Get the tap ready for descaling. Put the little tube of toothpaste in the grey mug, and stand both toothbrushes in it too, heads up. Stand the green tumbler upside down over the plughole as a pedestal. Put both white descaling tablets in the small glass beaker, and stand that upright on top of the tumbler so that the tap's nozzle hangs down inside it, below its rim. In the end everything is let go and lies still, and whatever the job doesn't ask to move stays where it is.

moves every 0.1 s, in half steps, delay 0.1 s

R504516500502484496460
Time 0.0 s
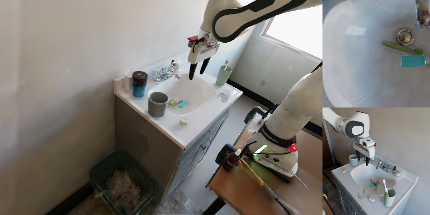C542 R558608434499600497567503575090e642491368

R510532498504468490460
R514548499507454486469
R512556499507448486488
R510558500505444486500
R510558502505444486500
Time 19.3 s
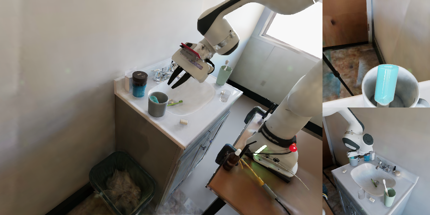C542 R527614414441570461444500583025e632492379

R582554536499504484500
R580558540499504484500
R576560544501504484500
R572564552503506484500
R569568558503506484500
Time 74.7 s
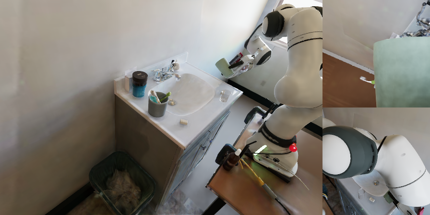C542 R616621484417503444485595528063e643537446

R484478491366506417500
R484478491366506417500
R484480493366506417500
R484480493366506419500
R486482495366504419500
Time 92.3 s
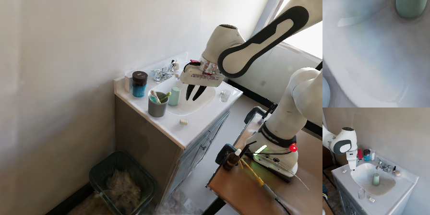C542 R553628412484599497594516532033e643491375

R494480450505444486500
R493480446503442484500
R493480446503442484500
R491482445501442484500
R491482447501442486500
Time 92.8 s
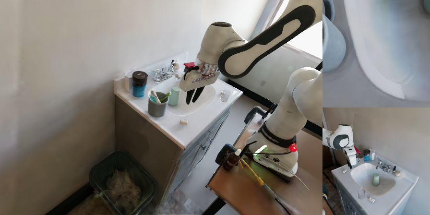C542 R552626404495600497578506562033e643491374

R491484447499442484500
R491486447499442484500
R492490462499460488500
R492494466499462488500
R494496470497464488500
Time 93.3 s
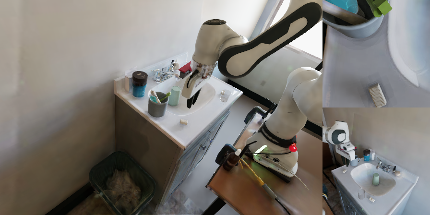C542 R551623396503600497556501583033e642491373

R494496470497464488500
R493498476498474490500
R493498478498476492500
R495498478498476492500
R495496476496474492500
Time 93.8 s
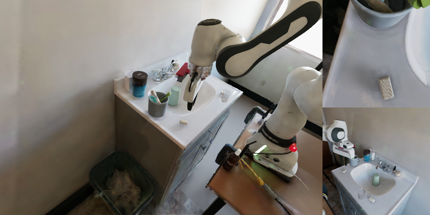C542 R550623392508600497541500591033e640491373

R495494476497474490500
R493494476497476490500
R495496482498482492500
R495498486498488494500
R498500490498492496500
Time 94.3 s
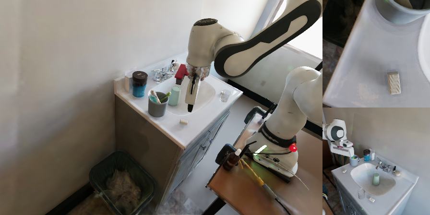C542 R549622389512599496530500595033e639491373

R498500492500494496500
R500500494
R500498494
R498498494
R498500496
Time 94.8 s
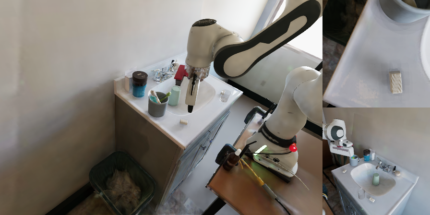C542 R549622388513599497527499596033e638491374

hold
hold
hold
hold
hold
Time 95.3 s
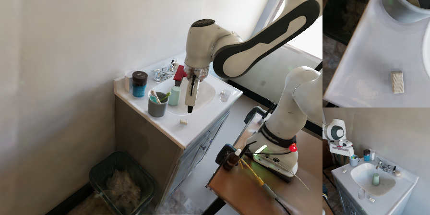C542 R549622388514599497527499596033e637491374

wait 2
R494528502500496502500
R490554503498494502500
R488560503498494502500
R484572505500494502500
R484570505500494502500
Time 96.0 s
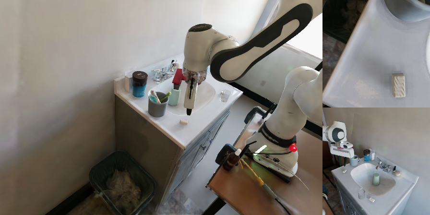C542 R549627388515599497524500597033e633492375

R482564505500494504500
R482554505500494504500
R482540505500496506500
R484532505500498506500
R488526505500498506500
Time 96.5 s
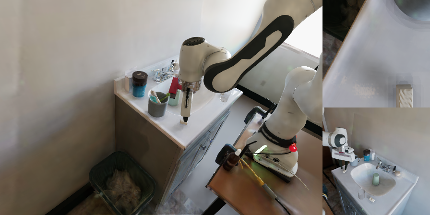C542 R547637388516599497521500598033e624493377

R490526505
R492524506
R492526506
R492520504
R492516504
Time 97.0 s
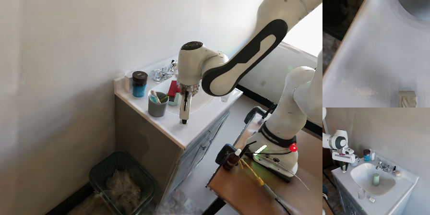C542 R547640388516599497521500598033e620494377

R492512504
R492508506
R492508506
R492506506
R492508506
R494508506
R494508504
R494506504502500506495
R494506504502500506495
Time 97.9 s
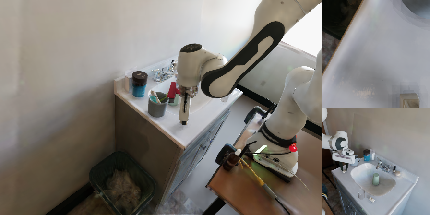C542 R547642388516599497520500598032e619495378

R494506504502500506490
R494506504500500506490
R496506504500502504490
R500504502500502502490
R504502502500502502491
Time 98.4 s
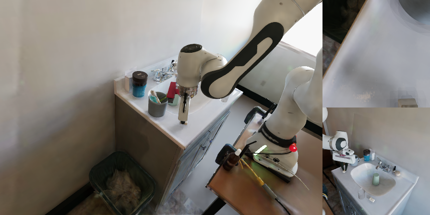C542 R546642389514599497520500598017e618495378

R504502500500500502492
R506502498500500500495
R506502498500500500495
R506502498500500500505
R506502498
